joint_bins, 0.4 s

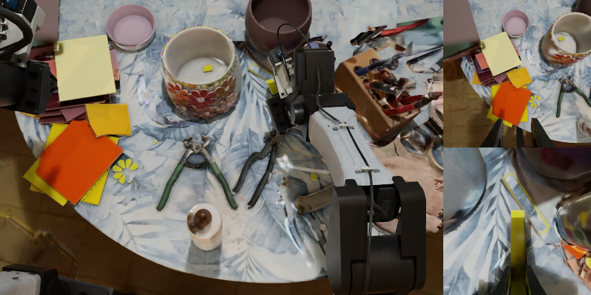R joints 15 116 79 -24 -6 -18, 460 -104 49, 43 23 -87, 56 -83 6, 17. L joints 5 78 92 -75 4 5, 304 265 293, 50 -2 -87, -2 -100 1, 32. Camera 60 -55 870, 32 7 -94, 20 -98 0

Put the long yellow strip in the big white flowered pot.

130 126 145 109 131 87 33 128 128 128 128 128 128 88
